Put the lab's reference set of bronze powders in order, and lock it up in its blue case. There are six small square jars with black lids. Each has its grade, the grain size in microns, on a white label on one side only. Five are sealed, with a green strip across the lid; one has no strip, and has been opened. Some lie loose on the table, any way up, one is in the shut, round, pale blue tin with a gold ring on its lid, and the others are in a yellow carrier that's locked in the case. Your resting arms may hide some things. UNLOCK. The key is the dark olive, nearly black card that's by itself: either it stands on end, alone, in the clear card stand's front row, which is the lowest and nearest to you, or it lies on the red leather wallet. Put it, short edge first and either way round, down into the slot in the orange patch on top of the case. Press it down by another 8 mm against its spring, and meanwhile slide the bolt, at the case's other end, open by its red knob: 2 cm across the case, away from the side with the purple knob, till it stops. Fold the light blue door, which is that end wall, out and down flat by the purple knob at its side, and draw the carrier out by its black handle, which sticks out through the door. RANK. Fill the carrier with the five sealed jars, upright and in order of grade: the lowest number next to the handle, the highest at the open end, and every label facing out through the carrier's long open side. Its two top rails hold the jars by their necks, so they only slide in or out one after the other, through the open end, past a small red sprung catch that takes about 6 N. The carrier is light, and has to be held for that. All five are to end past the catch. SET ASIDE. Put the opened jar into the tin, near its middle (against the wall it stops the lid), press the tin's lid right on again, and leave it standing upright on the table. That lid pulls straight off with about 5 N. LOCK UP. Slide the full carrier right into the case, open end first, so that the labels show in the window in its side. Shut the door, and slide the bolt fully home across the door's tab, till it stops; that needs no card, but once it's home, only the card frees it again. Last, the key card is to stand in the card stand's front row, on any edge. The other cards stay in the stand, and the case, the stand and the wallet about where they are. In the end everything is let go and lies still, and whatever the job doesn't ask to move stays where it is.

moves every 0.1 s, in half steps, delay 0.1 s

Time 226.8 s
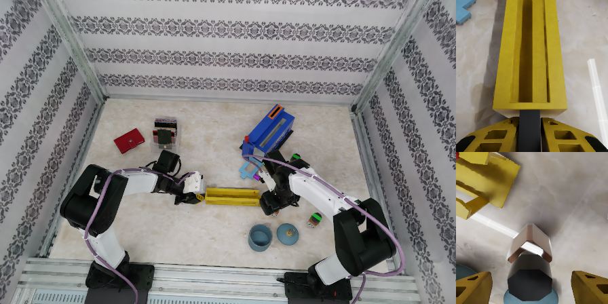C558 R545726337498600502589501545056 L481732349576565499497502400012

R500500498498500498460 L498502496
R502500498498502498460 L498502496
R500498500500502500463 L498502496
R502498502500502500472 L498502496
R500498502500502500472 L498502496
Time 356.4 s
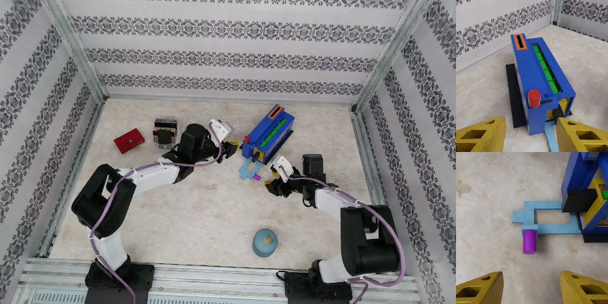C558 R540722362437561548560500580039 L507695386573534560563500423036

L498504502
hold
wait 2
R492510504
R486518509
R473538519
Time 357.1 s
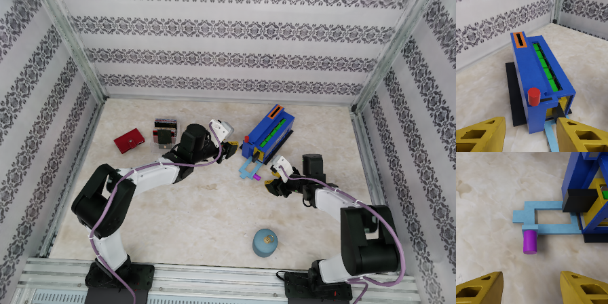C558 R540722362437561547560500580039 L507696386573534559563500423036

R466558532
R464564540500506500495
R466554548504508500495
R473534551508510502500
R477522553510510501500
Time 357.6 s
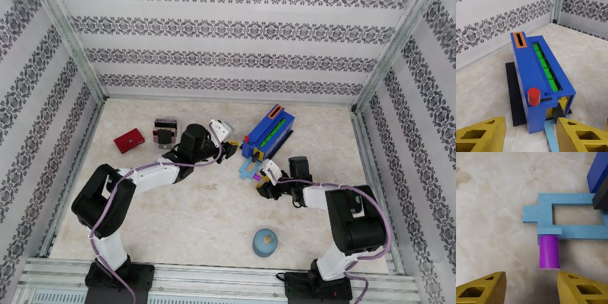C558 R533733363436564542558504582035 L507696386573534559563500423036

R481502551514508503500
R483486551518504503500
R484478545518502505500
R486478541516502505500
R484478539516500505500
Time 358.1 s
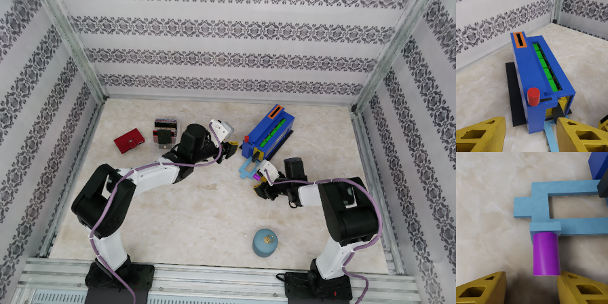C558 R532737365439566543560505580035 L507696386573534559563500423036

R486480537516500505500
R493492522508502504495
R500504508502502502495
R502504502500502502490
R502504500500502500490
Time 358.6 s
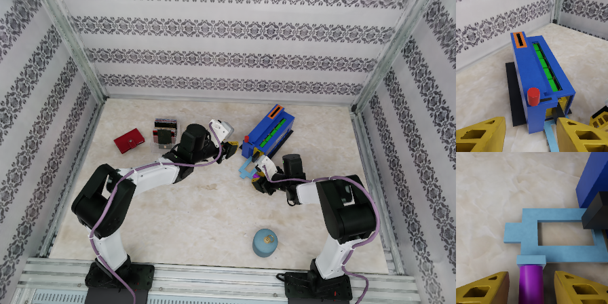C558 R530734370437561548560500580029 L507696386573534559563500423036

R502502498498500500490
R502504496498500500490
R504506496498500500490
R504506498498502498492
R504506498498502498495
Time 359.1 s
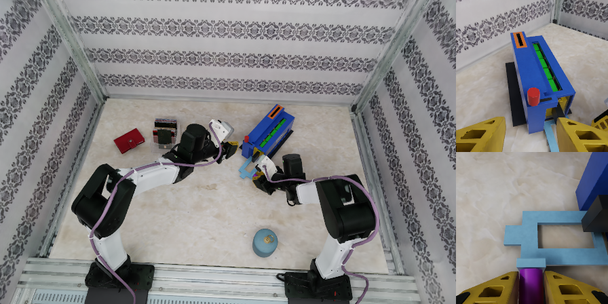C558 R529734370436560548560500580016 L507696386573534559563500423036

R504506498498502498495
R510488503498502498505
R514470507
R519454515
R525440525
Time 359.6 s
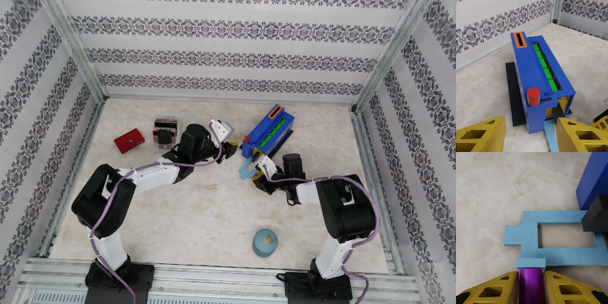C558 R529734370436561547560501580016 L507696386573534559563500423036

R534434534
R540436542506500496500
R545442550510500493500
R551446557514500491500
R555456565517500487500
